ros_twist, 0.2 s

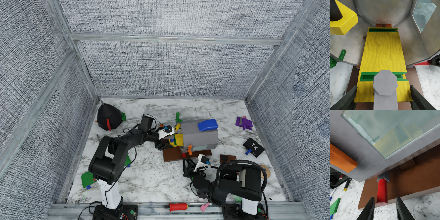R 241 -48 55, 93 30 -21, 10 -77 -63, 32. L 342 40 88, 8 -86 -51, -99 -10 1, 72. Camera -92 98 900, 63 -3 -78, -1 -100 3

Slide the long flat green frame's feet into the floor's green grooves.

right_twist: {linear: {x: -0.031, y: -0.011, z: 0.008}, angular: {x: 0.00, y: 0.02, z: -0.01}}
right_gripper: {position: 0.032}
left_twist: {linear: {x: 0.000, y: 0.000, z: 0.000}, angular: {x: 0.00, y: 0.00, z: 0.00}}
left_gripper: {position: 0.069}
